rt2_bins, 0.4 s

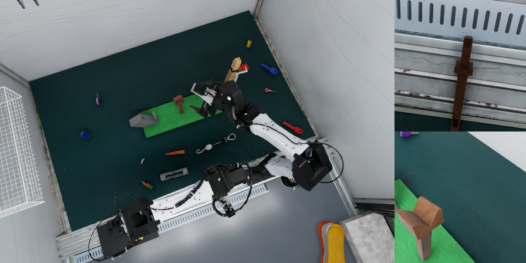R 357 -115 195, 68 57 -47, 70 -69 18, 91. L 7 -72 87, -6 -8 -100, -12 99 -7, 32. Camera 9 12 1093, 23 -8 -97, -34 -94 0

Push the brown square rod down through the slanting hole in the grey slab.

0 128 128 128 128 128 128 0 118 122 125 130 129 118 165
